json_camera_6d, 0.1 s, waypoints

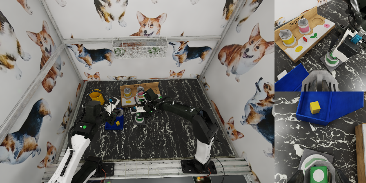R 9 157 865, -60 47 65, -20 -87 45, 43. L -113 117 736, 57 -17 80, 75 50 -43, 8. Camera 878, -1 -64 -77
{"right": {"position": [0.009, 0.157, 0.865], "rotation": [-0.774, -0.136, -0.619, -0.203, -0.872, 0.446], "gripper": 0.043}, "left": {"position": [-0.113, 0.117, 0.736], "rotation": [0.327, -0.850, -0.412, 0.753, 0.498, -0.430], "gripper": 0.008}}

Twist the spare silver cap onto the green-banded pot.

{"right": {"position": [0.012, 0.162, 0.870], "rotation": [-0.776, -0.140, -0.614, -0.193, -0.875, 0.444], "gripper": 0.012}, "left": {"position": [-0.113, 0.117, 0.736], "rotation": [0.322, -0.853, -0.410, 0.756, 0.493, -0.432], "gripper": 0.000}}
